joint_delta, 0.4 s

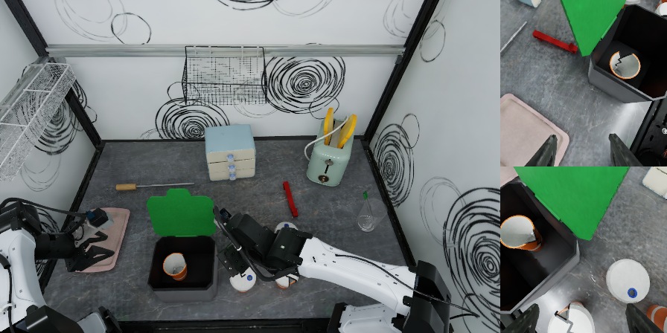R joints 61 73 59 -39 9 13, 187 -20 169, 42 43 -80, 71 -70 0, 79. L joints 36 66 62 -88 39 93, 188 310 195, 34 -54 -77, -84 -54 0, 49. Camera -132 -48 895, 63 -2 -77, -2 -100 1

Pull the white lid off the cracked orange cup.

R457418437476575585501 L500500500500500500501
